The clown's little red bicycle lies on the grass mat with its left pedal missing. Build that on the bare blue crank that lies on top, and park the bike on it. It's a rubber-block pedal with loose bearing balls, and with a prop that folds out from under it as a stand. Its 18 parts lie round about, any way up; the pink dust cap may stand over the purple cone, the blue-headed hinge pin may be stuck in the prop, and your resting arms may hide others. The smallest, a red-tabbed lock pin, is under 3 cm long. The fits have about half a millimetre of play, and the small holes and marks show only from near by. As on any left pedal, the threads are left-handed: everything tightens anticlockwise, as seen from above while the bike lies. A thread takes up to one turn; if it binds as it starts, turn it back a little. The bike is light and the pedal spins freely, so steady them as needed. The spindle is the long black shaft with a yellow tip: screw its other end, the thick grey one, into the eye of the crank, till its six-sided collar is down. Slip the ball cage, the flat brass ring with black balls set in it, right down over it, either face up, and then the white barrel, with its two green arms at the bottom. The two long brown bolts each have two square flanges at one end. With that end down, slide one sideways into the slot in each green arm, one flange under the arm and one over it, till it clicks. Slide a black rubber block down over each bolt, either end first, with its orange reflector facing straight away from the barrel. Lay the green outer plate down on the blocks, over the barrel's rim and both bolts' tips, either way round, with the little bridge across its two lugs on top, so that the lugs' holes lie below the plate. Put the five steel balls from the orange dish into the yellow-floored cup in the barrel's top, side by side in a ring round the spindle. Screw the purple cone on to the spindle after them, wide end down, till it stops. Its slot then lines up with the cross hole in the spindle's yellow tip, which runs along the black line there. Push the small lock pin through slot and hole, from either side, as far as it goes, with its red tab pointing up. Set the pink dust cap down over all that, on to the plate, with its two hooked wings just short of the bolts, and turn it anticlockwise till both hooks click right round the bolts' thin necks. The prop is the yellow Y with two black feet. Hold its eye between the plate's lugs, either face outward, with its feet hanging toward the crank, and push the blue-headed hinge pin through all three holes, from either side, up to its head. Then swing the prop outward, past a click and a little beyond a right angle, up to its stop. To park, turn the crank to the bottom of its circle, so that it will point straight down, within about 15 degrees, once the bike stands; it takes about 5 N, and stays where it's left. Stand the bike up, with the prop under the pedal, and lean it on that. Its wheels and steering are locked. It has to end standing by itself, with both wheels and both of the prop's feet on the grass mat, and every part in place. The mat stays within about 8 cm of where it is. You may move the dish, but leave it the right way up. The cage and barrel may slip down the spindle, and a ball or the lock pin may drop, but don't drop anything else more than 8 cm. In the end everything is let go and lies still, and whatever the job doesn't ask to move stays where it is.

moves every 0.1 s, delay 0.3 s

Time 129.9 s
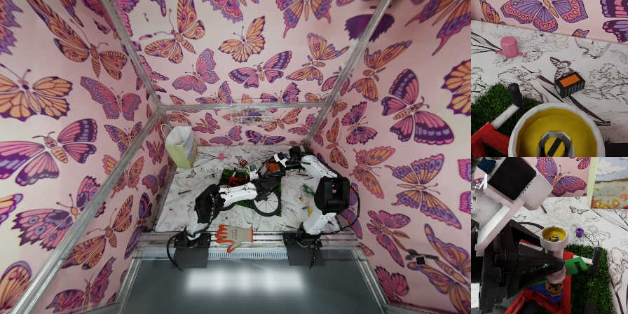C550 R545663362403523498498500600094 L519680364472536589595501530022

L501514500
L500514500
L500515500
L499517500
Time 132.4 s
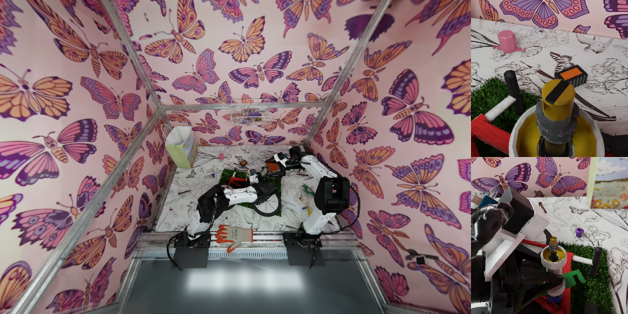C550 R545663362403523498498500600094 L519688363471533590595501530022

L500495500
L499496500
L499496500
L499496500
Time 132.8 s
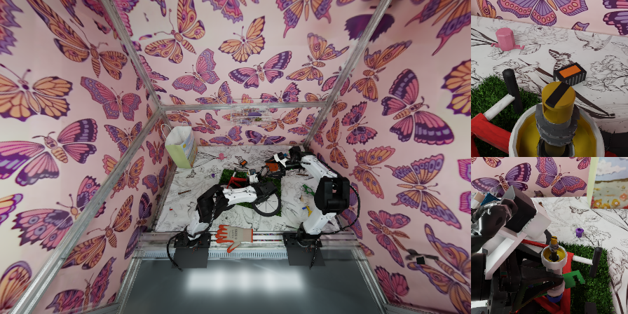C550 R545663362403523498498500600094 L519688363472534590596501529022

L499496500
L499496500
L499497500
L499497500
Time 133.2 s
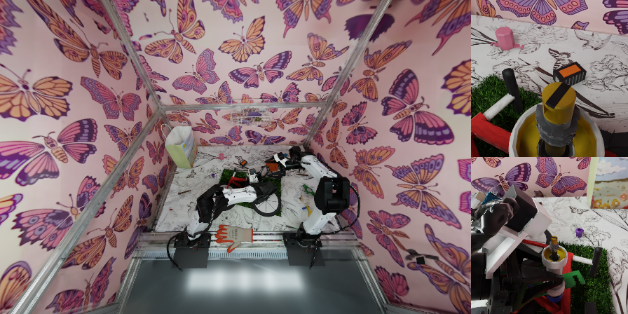C550 R545663362403523498498500600094 L519688364473535590596501529022

L499497500
L499497500
L499497500
L499497500
L499497500
L499497500
R501513508501502495483 L499497500
R502526516502504490483 L499497500
R503533519502505488490 L500497500
R503542520500506486483 L500497500
R502548521499506486483 L500497500
R502551520498506486491 L500498501
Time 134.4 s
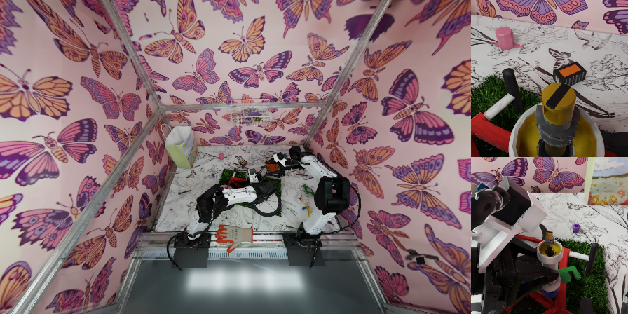C550 R545665364404526500500498600077 L519688363473535590596501529022

R501541516498505488500 L500498501
R501536514499504489483 L499498501
R500530512500504490483 L500498501
R500529511500504491491 L500498501
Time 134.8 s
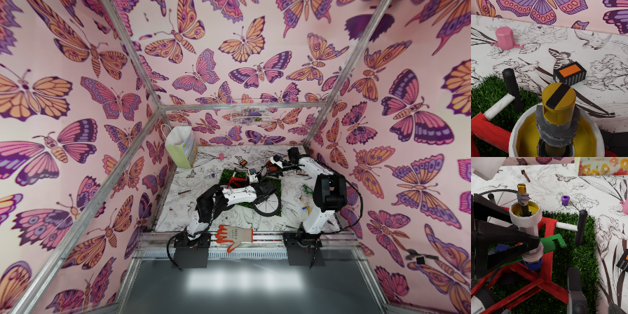C550 R546677369407537505505499600061 L519688363473535590596501529022

R500528509499503492500 L500498501
R500524509499503494500 L500498500
R500521507499502495500 L500498500
R499518506499502495500 L500498501
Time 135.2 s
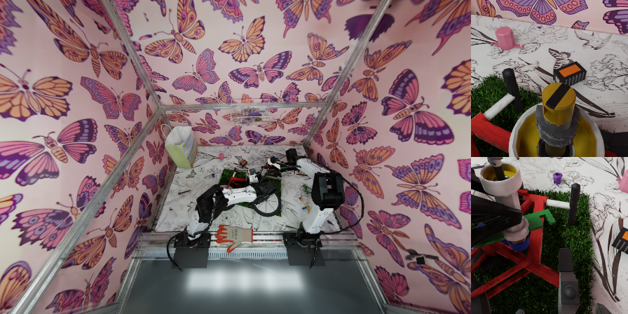C550 R546684372411544507508499600045 L519688363473535590596501529022

R499517505499502495500 L500498500
R498517504499501495500 L500498500
R499518504498501496500 L500498500
R499516503498501496500 L500498500
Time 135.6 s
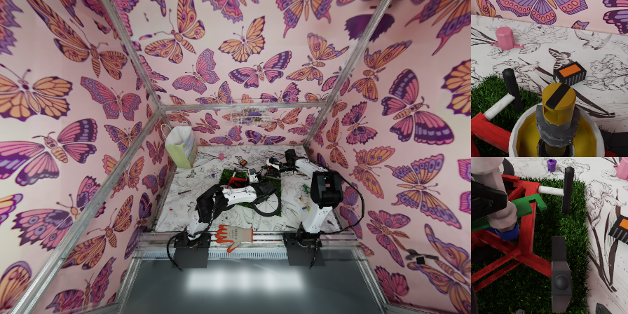C550 R547689374413548509510499599045 L519688363473535590596501529022

R499512502499501497500 L500498500
R498508502 L500498500
R498507501 L500498501
R498507500 L500498501
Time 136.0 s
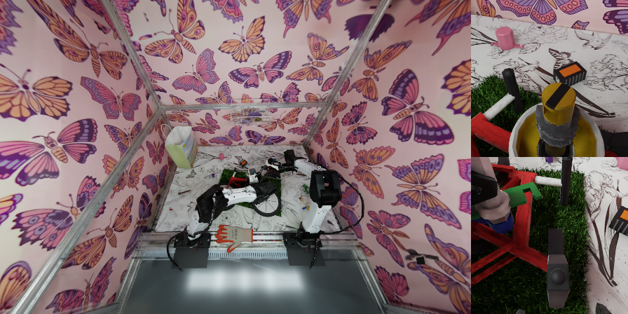C550 R547692375414551509511500599045 L519688363473535590596501529022

R498507500 L500498501
R498506500 L500498501
R499504501
R500503500
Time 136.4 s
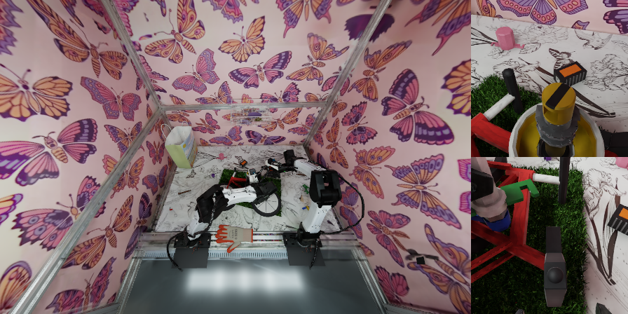C550 R547692375415552510511499599045 L519688363473535590596501529022

hold
hold
hold
hold
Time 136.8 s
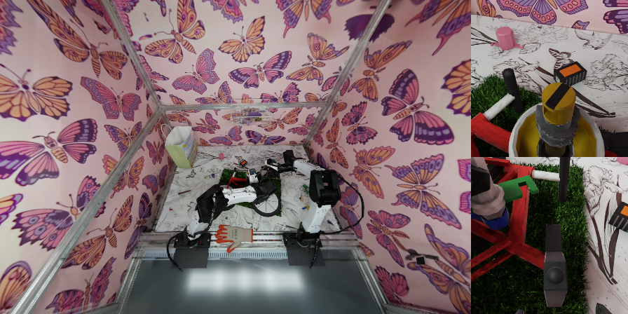C550 R547693375415553510511499599045 L519688363473535590596501529022

hold
hold
hold
hold
R497501503501501501500
